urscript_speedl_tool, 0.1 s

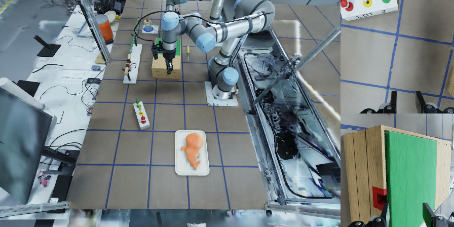R 12 840 1325, -3 65 -76, -3 -76 -65, 46. L 11 678 682, -1 100 0, -18 0 98, 28. Camera 1014, 3 87 48, 100 -3 0

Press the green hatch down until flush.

speedl(in_tool([0.001, 0.028, 0.002, 0.65, 0.01, 0.00]), a=5) # right
rq_move(237) # right
speedl(in_tool([0.000, 0.000, 0.000, 0.00, 0.00, 0.00]), a=5) # left
rq_move(171) # left
